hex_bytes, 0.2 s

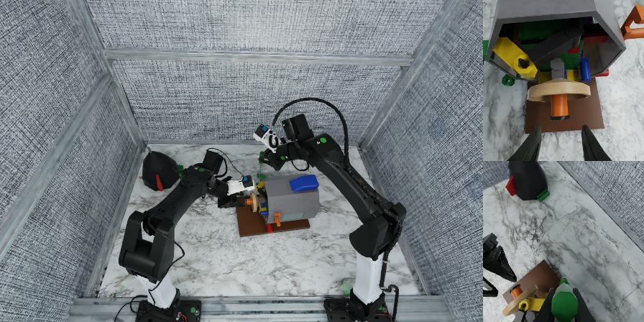R 93 630 527, -58 72 39, 56 0 83, 18. L 19 747 426, 70 71 8, 7 4 -100, 41. Camera 900, 2 78 63, 100 -3 0

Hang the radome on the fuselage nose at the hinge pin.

8237F97D5800800800DDA8008008008008008008ED
